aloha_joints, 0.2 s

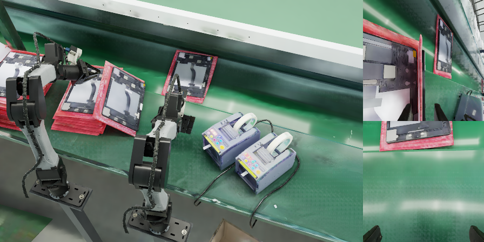R joints 11 84 45 -9 0 10, 376 -120 94, 66 12 -74, 5 -99 -12, 92. L joints 23 103 70 -19 47 -23, 445 247 146, 67 -51 -54, 15 -61 78, 25. Camera -379 -421 1203, 55 21 -81, 33 -94 -1
[0.408, 1.797, 1.214, -0.332, 0.824, -0.405, 0.27, 0.185, 1.471, 0.784, -0.154, -0.002, 0.176, 0.99]

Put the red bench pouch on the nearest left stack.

[0.408, 1.817, 1.226, -0.342, 0.833, -0.398, 0.26, 0.185, 1.471, 0.783, -0.155, -0.002, 0.176, 0.99]
